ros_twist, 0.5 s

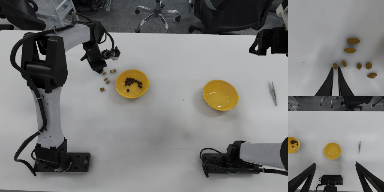R 276 -356 322, 47 1 -88, 0 -100 -1, 92. L 422 227 17, -2 1 -100, -87 -49 1, 9. Camera -81 2 715, 46 1 -89, 1 -100 -1

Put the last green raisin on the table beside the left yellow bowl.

right_twist: {linear: {x: 0.009, y: 0.049, z: -0.031}, angular: {x: 0.07, y: 0.07, z: 0.02}}
right_gripper: {position: 0.051}
left_twist: {linear: {x: 0.001, y: 0.001, z: 0.001}, angular: {x: 0.00, y: -0.01, z: 0.00}}
left_gripper: {position: 0.015}
